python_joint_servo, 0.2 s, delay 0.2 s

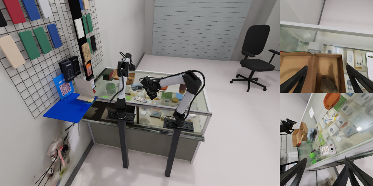R joints 70 78 49 -28 36 101, 204 41 130, 70 22 -68, -41 -66 -63, 91. L joints 10 141 128 -36 1 1, 631 334 107, 66 10 -74, 14 -99 -1, 91. Camera -804 -96 845, 80 17 -58, 21 -98 0
right.servo_j([1.214, 1.355, 0.854, -0.493, 0.620, 1.759])
right.gripper.move(0.091)
left.servo_j([0.169, 2.452, 2.240, -0.632, 0.023, 0.016])
left.gripper.move(0.091)

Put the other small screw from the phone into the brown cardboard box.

left.servo_j([0.168, 2.404, 2.227, -0.625, 0.021, 0.016])
left.gripper.move(0.092)
